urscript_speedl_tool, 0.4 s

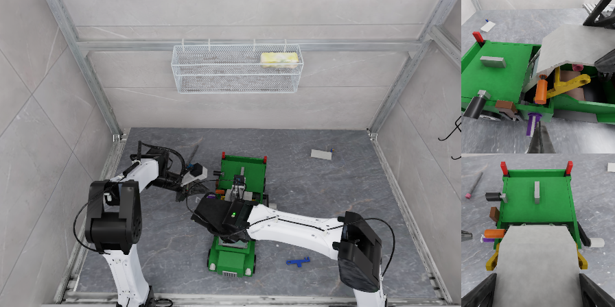R 17 739 394, 10 69 72, 99 0 -14, 84. L -86 772 469, 87 48 0, 0 1 -100, 0. Camera 899, 0 78 63, 100 0 0

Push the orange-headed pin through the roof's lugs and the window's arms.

speedl(in_tool([0.000, 0.000, 0.000, 0.00, 0.00, 0.00]), a=5) # right
rq_move(139) # right
speedl(in_tool([0.009, 0.001, 0.020, 0.00, 0.00, 0.00]), a=5) # left
rq_move(255) # left
